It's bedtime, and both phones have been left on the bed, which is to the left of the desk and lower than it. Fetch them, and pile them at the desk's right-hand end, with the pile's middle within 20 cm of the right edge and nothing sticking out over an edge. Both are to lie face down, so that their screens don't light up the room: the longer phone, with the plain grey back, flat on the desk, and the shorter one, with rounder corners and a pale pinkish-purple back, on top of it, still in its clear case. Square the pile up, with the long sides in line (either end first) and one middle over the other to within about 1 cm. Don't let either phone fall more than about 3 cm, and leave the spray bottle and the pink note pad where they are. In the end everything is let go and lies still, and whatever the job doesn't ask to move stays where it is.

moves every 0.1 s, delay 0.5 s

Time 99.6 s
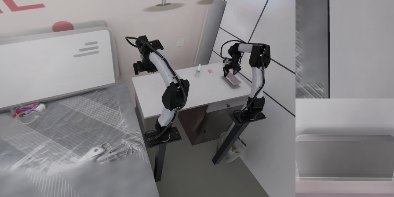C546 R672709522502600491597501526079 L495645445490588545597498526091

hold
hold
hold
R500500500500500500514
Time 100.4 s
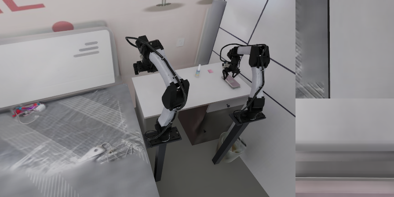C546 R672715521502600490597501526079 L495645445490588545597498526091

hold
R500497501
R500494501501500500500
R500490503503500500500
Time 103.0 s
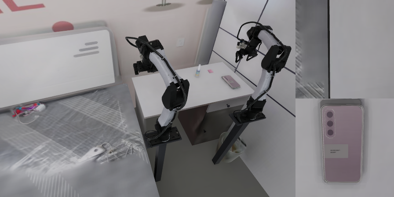C546 R676666512495598518597500525091 L495645445490588545597498526091

R497488500504500502500
R498496500
hold
hold
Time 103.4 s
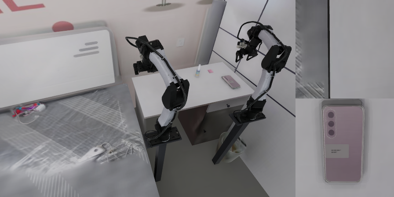C546 R676665512495598519597500526091 L495645445490588545597498526091

hold
hold
hold
hold
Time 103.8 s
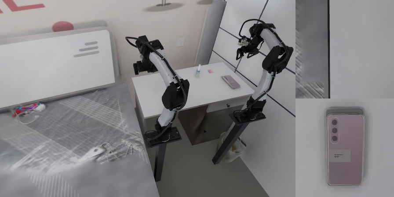C546 R675660512493597524596500526091 L495645445490588545597498526091

hold
hold
hold
hold
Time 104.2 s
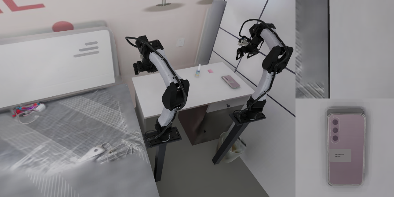C546 R675660512493597524596501526091 L495645445490588545597498526091

hold
hold
hold
hold
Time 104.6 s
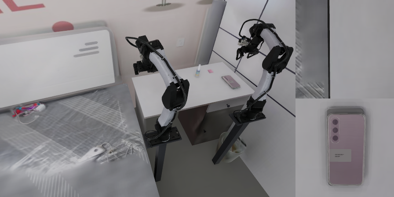C546 R675660512493597524596501526091 L495645445490588545597498526091

done
